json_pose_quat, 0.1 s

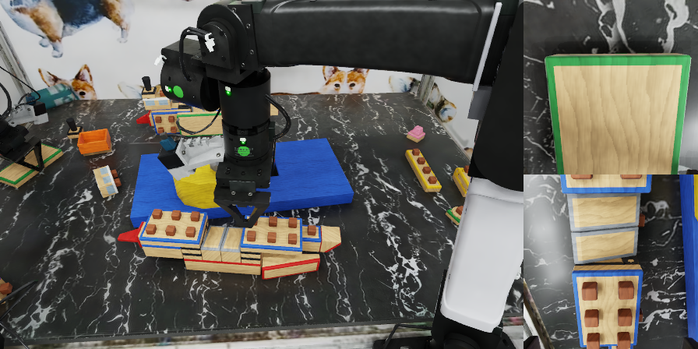R 183 -38 152, 0 -1 -100, 99 -15 1, 82. L 456 468 23, 17 -10 -98, -44 -90 1, 89. Camera -158 -35 505, 74 -4 -67, -6 -100 0
{"right": {"position": [0.183, -0.038, 0.152], "rotation": [0.006, 0.757, 0.653, -0.002], "gripper": 0.082}, "left": {"position": [0.456, 0.468, 0.023], "rotation": [0.028, 0.969, -0.225, 0.096], "gripper": 0.089}}

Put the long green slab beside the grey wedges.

{"right": {"rotation": [0.006, 0.758, 0.653, -0.002], "gripper": 0.083}, "left": {"position": [0.456, 0.464, 0.017], "rotation": [0.031, 0.970, -0.221, 0.094], "gripper": 0.090}}
